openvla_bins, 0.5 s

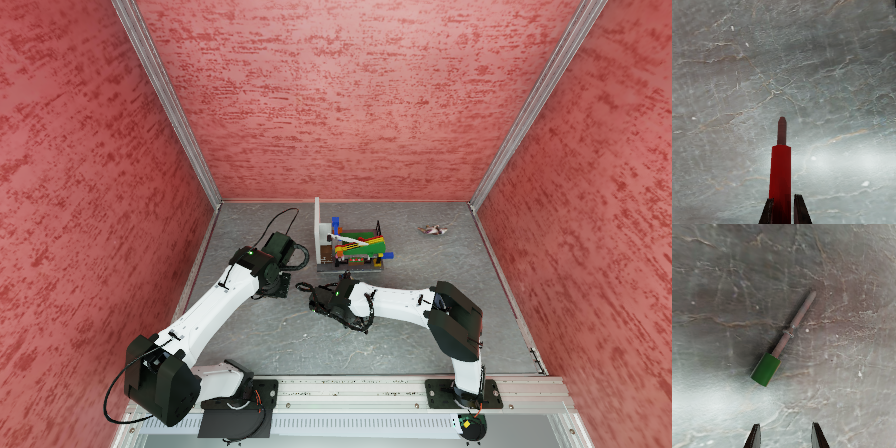R 86 269 846, 33 27 91, 87 -45 -18, 29. L -184 188 791, -13 40 91, 98 18 6, 11. Camera 892, 1 -64 -77

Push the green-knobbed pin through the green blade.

125 128 125 169 140 184 93 128 128 128 128 128 128 0
